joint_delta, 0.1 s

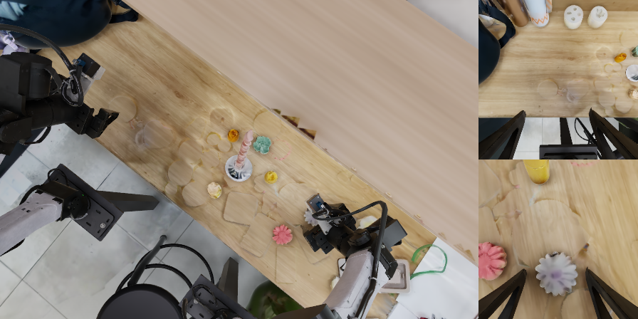R joints -20 117 74 -51 -29 -95, 356 -285 17, 13 47 -87, 97 -26 0, 84. L joints 15 60 58 -59 8 14, 250 288 194, 51 -1 -86, -1 -100 0, 91. Camera 261 -98 868, 11 8 -99, 60 -80 0

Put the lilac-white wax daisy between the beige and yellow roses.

R500500500500500500461 L500500500500500500501
